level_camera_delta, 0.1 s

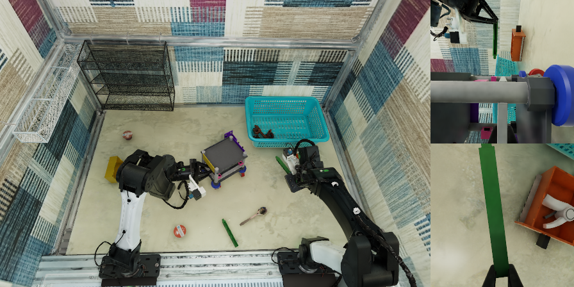R 310 870 448, 0 89 45, 92 -18 36, 12. L 3 900 501, 99 2 14, -2 100 -3, 5. Camera 982, 1 82 57, 100 -1 0

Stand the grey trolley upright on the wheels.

R475548489479497511488 L503493485500512500495
